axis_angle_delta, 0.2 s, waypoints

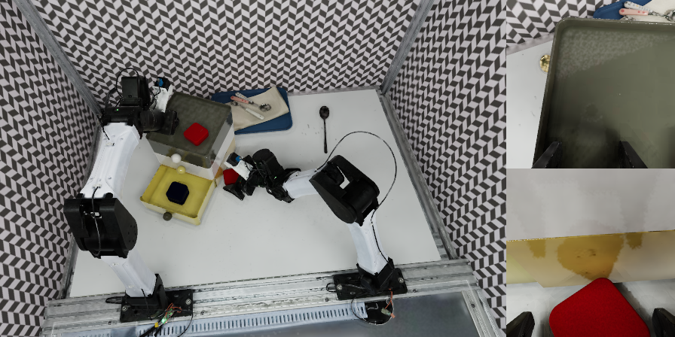R 380 68 24, 40 76 -52, 88 -47 0, 93. L 484 239 221, 59 -21 -78, -35 -94 -1, 43. Camera -116 29 942, 49 -3 -87, -9 -100 -2

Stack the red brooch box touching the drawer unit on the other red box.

right position: -0.1 -0.4 -1.5; rotation: -0.25 0.39 -0.89 1.6; gripper: 9.4
left position: -0.6 0.1 -2.8; rotation: 0.19 0.98 -0.08 5.2; gripper: 4.4
